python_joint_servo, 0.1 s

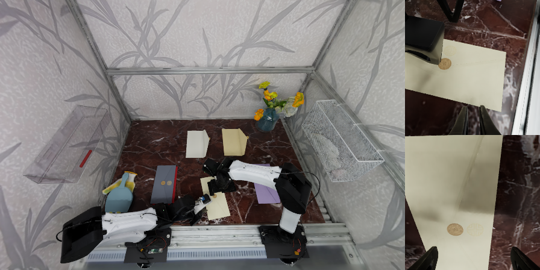R joints 55 105 72 -57 -1 45, 189 -33 48, -2 2 -100, 16 -99 -3, 83. L joints -66 58 12 4 2 -3, 104 50 46, 26 -70 -66, -91 -40 6, 14. Camera -120 60 886, 63 -1 -78, -2 -100 0
right.servo_j([0.959, 1.841, 1.262, -0.991, -0.017, 0.786])
right.gripper.move(0.083)
left.servo_j([-1.154, 1.006, 0.207, 0.076, 0.032, -0.051])
left.gripper.move(0.014)

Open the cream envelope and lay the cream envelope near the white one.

right.gripper.move(0.084)
left.servo_j([-1.192, 1.041, 0.177, 0.248, 0.013, -0.014])
